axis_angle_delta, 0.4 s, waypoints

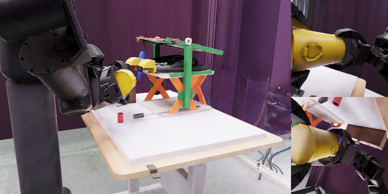R 269 -85 161, 61 80 2, -31 21 93, 87. L 298 -44 155, 30 -95 -3, -12 -1 -99, 92. Camera 0 -954 336, 37 90 -24, 92 -38 0

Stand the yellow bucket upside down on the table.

right position: 0.0 0.0 0.0; rotation: 0.50 -0.01 -0.86 0.7; gripper: 4.7
left position: 0.0 0.0 0.0; gripper: 5.2
